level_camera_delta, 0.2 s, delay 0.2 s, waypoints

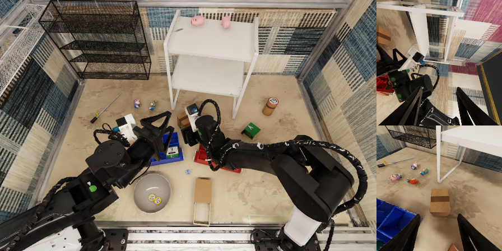R 0 652 396, -43 50 75, 87 1 49, 69. L -59 443 275, 57 6 82, -3 -99 10, 60. Camera 744, -1 86 52, 100 1 0

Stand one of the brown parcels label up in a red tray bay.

R495510510499500499501 L500500500500500500499
